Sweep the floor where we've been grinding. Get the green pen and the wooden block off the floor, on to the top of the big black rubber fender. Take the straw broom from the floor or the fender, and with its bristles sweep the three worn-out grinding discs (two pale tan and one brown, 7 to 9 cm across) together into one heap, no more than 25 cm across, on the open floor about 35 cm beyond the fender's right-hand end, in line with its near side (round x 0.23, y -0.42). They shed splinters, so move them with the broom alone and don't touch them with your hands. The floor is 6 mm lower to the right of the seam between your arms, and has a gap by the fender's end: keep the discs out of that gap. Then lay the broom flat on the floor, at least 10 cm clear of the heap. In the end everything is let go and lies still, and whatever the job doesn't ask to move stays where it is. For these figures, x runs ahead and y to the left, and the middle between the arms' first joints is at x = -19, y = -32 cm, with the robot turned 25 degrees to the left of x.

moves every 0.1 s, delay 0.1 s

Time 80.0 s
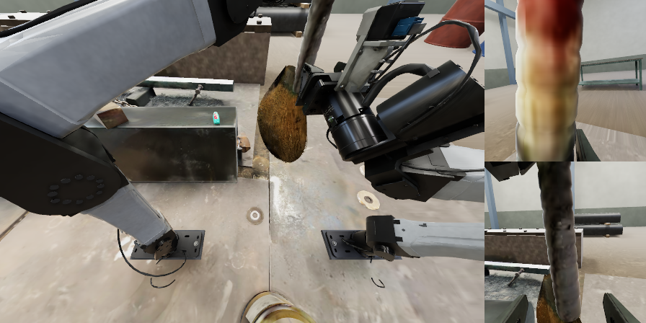C553 R541530328492477597600501509069 L545486343587469539544509410025

R509518496497500495500 L502502502
R511522502497494495500 L501502502
R511525504497488497500 L501502502
R513527505497481500500 L501501502
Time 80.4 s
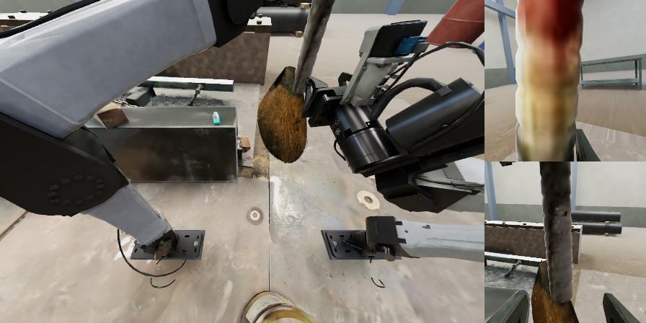C553 R546535328488482598599492510069 L545487343587469539544509410025

R510526505496475501500 L501502502
R506524502495470502500 L501501502
R501522499493467502500 L501501502
R497524496491465502500 L501501502
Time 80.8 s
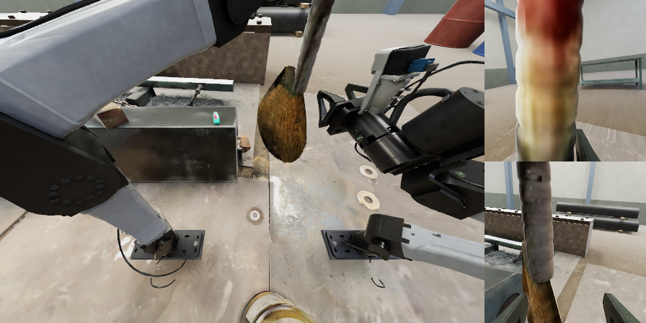C553 R556542331471488595596490527069 L545487343587469539544509411025

R494527494490464502500 L501501502
R492531492490464502500 L501501502
R490535491490465501500 L501501502
R489532489490468501500 L501501502
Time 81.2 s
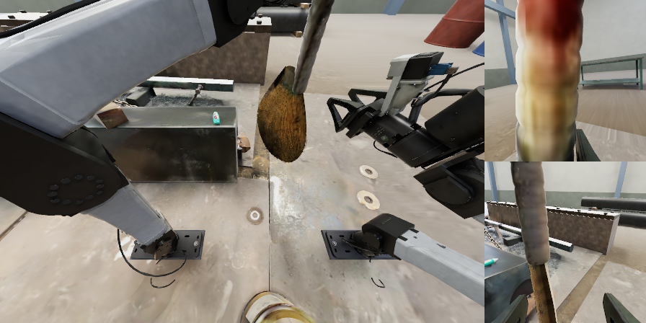C553 R561547332450494586587492550069 L545486343586469539544509411025

R490527489492472501500 L501501501
R492524490493477501500 L501501501
R494524492493481501500 L501501502
R497522493493485501500
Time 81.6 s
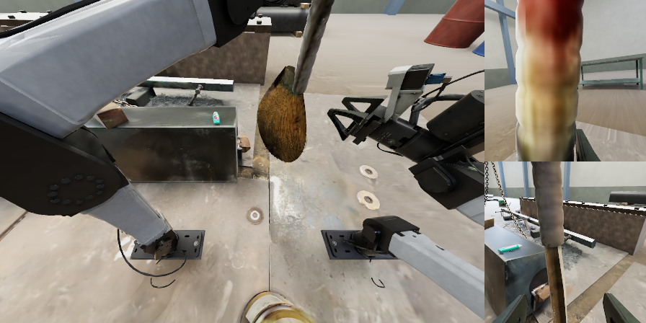C553 R561551330433496575575493566069 L545486343586469539544509411025

R499521495493487501500
R501519496493489502500
R502519496493491502500
R503519496493492502500
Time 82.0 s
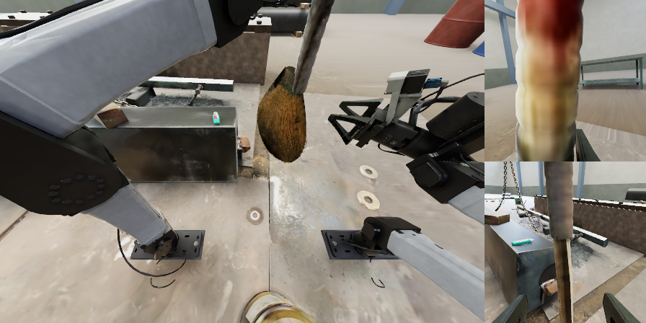C553 R561554329427498568568494573069 L545487344587469540544509411025

R502516497494494502500
R500514498494496502500 L499498499
R500512499495497502500 L499498499
R501512500495499502500 L499498499
